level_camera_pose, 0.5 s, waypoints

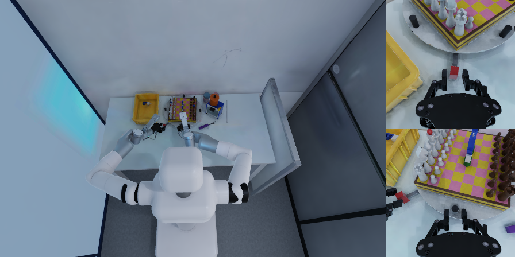R -60 1259 705, -20 62 76, 96 0 26, 21. L -205 1291 717, 51 57 64, 78 0 -63, 27. Camera 1339, 1 88 47, 100 -1 0
R485815426480562576596500526021 L449823429551557564578500437027

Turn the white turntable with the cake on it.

L446816422551556565578501438028
